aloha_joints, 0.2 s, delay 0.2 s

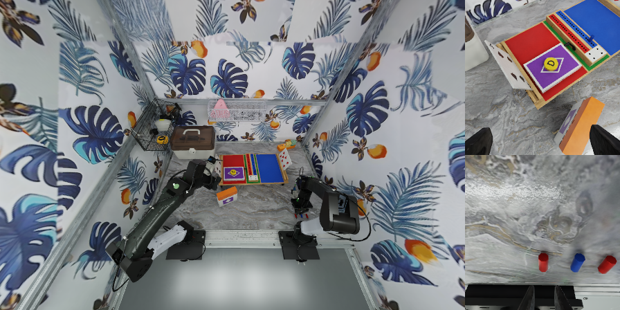R joints -10 84 41 -67 4 -11, 128 -338 43, -36 -1 -93, 4 -100 0, 19. L joints -30 55 62 -49 0 0, 247 161 270, 63 -37 -68, -50 -86 0, 89. Camera -122 62 899, 63 0 -78, 0 -100 1
[-0.522, 0.966, 1.076, -0.856, 0.008, 0.004, 0.97, -0.175, 1.472, 0.720, -1.164, 0.070, -0.197, 0.21]

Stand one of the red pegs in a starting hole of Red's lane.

[-0.522, 0.966, 1.076, -0.856, 0.008, 0.004, 0.98, -0.169, 1.492, 0.711, -1.105, 0.070, -0.190, 0.21]
